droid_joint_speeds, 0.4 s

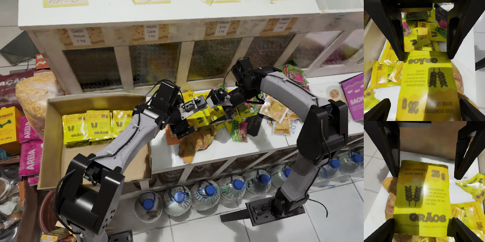R joints 9 113 89 -62 -49 -95, 361 -122 129, -8 76 -65, 97 20 12, 74. L joints -37 108 81 -23 27 36, 350 -45 134, 18 -70 -69, -98 -16 -9, 92. Camera 19 134 815, 42 -19 -89, -21 -97 11

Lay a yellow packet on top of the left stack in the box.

[0.00, 0.00, 0.01, 0.00, 0.00, 0.00, 0.24, 0.00, 0.00, 0.00, 0.00, 0.00, 0.00, 0.00]
